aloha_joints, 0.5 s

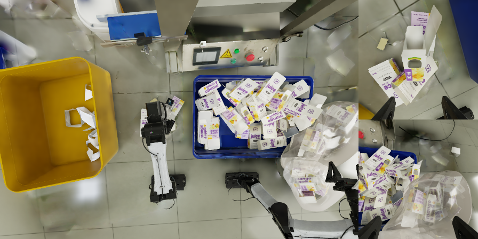R joints -66 89 123 -88 -37 -55, 218 -459 415, 75 -18 -64, -6 -98 20, 95. L joints 7 113 109 -85 8 33, 377 242 180, 5 -13 -99, -44 -89 10, 63. Camera 476 221 1063, -11 -6 -99, 0 -100 6
[0.116, 1.965, 1.903, -1.478, 0.140, 0.572, 0.66, -1.158, 1.555, 2.150, -1.542, -0.654, -0.967, 1.00]

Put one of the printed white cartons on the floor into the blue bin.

[0.163, 1.795, 1.474, -1.050, 0.237, 0.612, 0.67, -1.158, 1.555, 2.150, -1.542, -0.654, -0.967, 1.00]
